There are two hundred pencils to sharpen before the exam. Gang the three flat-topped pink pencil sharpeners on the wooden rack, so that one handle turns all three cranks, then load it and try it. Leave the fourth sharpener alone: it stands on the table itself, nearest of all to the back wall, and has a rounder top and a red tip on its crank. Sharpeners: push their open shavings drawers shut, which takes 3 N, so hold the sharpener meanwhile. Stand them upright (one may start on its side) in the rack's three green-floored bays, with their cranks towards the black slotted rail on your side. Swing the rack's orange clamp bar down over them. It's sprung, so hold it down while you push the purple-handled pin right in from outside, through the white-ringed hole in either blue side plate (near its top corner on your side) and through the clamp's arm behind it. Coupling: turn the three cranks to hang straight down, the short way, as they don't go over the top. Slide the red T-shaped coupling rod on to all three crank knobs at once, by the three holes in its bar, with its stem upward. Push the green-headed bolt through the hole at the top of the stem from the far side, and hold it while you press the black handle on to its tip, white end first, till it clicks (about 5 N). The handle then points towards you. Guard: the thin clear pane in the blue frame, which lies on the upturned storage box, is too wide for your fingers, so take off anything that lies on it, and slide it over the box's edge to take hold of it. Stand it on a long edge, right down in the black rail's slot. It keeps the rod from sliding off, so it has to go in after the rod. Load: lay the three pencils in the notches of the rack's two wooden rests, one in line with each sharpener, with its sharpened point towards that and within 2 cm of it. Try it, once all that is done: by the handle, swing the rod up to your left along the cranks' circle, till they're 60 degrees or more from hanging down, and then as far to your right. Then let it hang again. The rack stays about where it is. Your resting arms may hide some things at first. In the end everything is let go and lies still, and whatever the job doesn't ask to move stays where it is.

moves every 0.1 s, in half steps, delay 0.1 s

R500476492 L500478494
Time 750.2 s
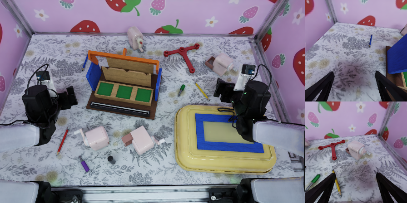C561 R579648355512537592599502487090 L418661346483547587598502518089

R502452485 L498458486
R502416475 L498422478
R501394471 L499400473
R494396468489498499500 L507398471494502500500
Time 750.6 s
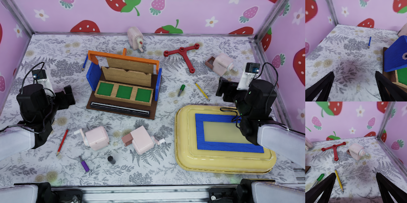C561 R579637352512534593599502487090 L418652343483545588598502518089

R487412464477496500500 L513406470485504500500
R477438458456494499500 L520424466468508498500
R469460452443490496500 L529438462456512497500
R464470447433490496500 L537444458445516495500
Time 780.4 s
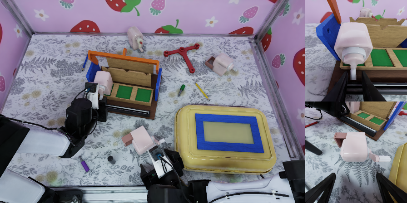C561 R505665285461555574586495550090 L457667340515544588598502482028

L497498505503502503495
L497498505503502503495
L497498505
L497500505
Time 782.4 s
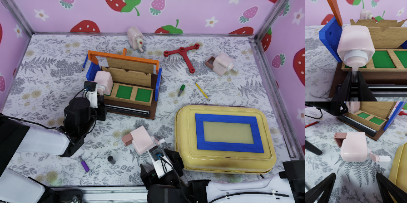C561 R505665285461555574586495550090 L456667341516543589598503481011

L500504484
L500502484
L500502484
L500504484
L500502484
L500502484
L500502485498502499524
L500502492498502499524
L501500498500500498514
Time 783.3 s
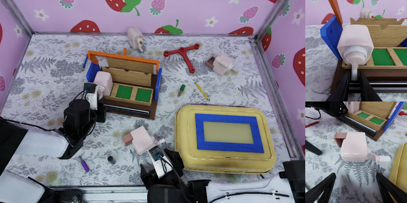C561 R505665285461555574586495550090 L456667339515544589598504481028

L503496503
L503494505
L501494506
L501494506
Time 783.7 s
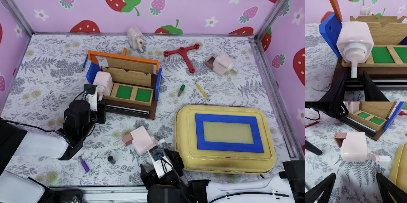C561 R505665285461555574586495550090 L456668338515545588598503481035

L501494506
L501494506
L501494504
L501496504
L501498504
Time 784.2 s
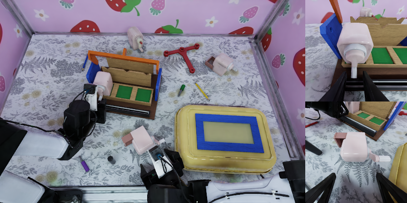C561 R505665285461555574586495550090 L456667338516544588598503481035

hold
hold
hold
hold
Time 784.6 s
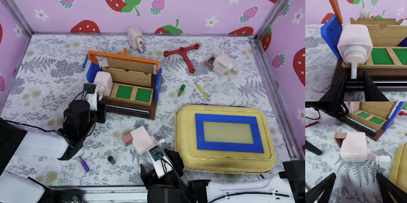C561 R505665285461555574586495550090 L456667339516543589598503481035

hold
hold
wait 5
R491502515
R483504529
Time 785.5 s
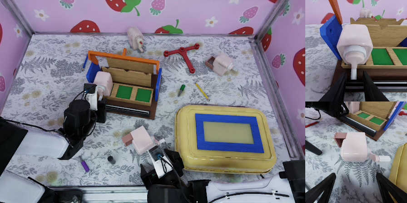C561 R505665285461555574586495550090 L456667339516543589598503481035

R472506542500496502500
R463508540500492502500
R455502528499490504500
R458498523501490504500
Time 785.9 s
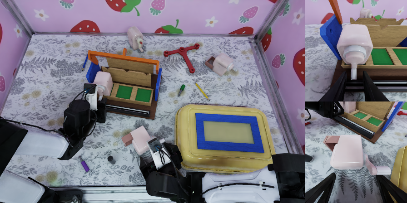C561 R504667292463556575587494548090 L456667339516543589598503481035

R462498520501492504500
R465498517501494504500
R467498517499494504500
R471498516499494504500
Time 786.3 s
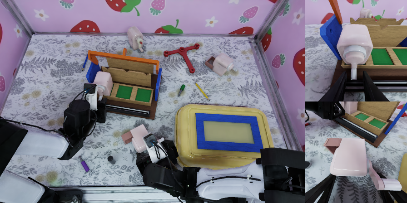C561 R501668296462555574587493549090 L456667339516543589598503481035

R471498516499494504500
R472498511499494504500
R471498509499494504500
R473496507501496504500
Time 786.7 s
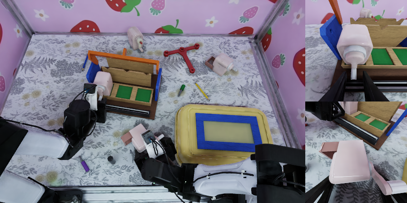C561 R500668298462556574587493550090 L456667339516543589598503481035

R477496506501496504500
R478496503501496504500
R482496502499496504500
R482496502499496504500
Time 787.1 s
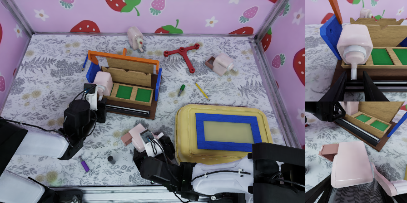C561 R499668299462555574586493550090 L456667339516543589598503481035

R482496502499496504500
R482496501
R485496500
R490498501
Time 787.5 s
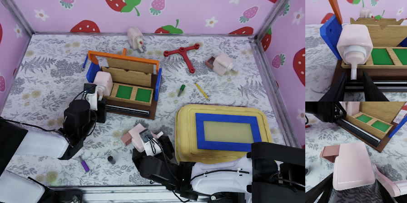C561 R498668299460555573586494551090 L456667339516543589598503481035

R496500499
hold
R498500499500500502460
R500500500500500502460
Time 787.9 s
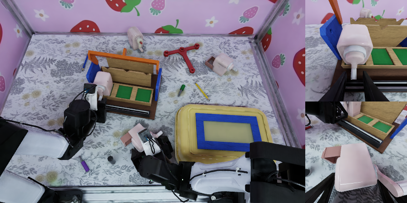C561 R497668299459555573586495551085 L456667339516543589598503481035

R500500500500500500460
R502500500500500500460
R502500500500500500460
hold
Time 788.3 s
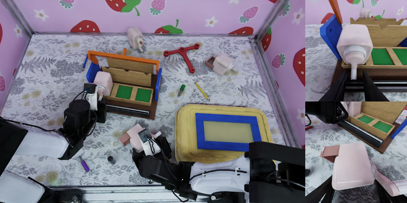C561 R497668299459555573586495552080 L456667339516543589598503481035

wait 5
R502500500500502500514
R502500500500502500512
R502500500500500500511
hold
